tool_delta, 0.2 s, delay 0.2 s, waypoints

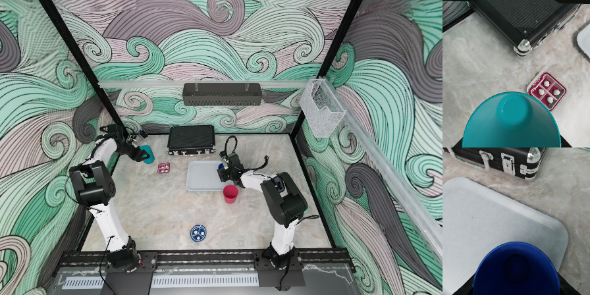R 23 834 539, -33 72 61, 88 0 48, 61. L -414 776 607, 37 83 42, 77 -2 -64, 68. Camera 898, 1 77 64, 100 -1 0

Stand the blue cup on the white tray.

R499500499500500500520 L496506493499500500489
